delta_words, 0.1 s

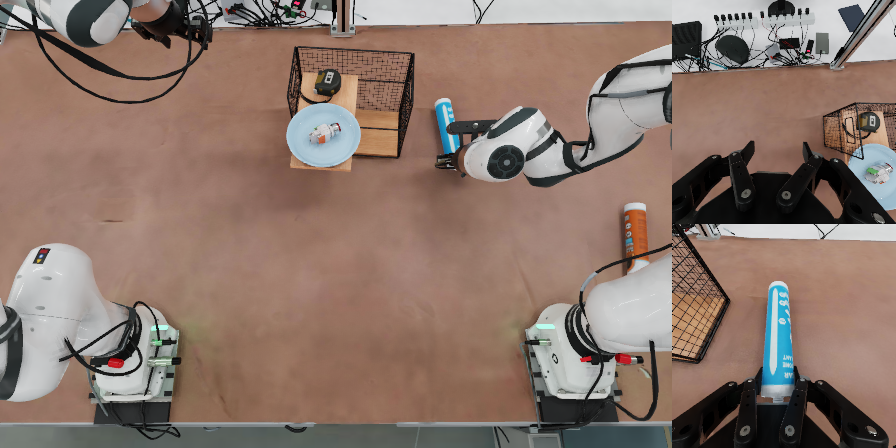R 320 1008 571, -1 85 53, 100 -2 5, 48. L -334 683 671, 3 94 34, 100 0 -8, 80. Camera 1038, -1 94 35, 100 1 0

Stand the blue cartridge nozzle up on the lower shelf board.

R left 1 up 30 away 7 tipnear 4 ccw 1 close 40 L open 1
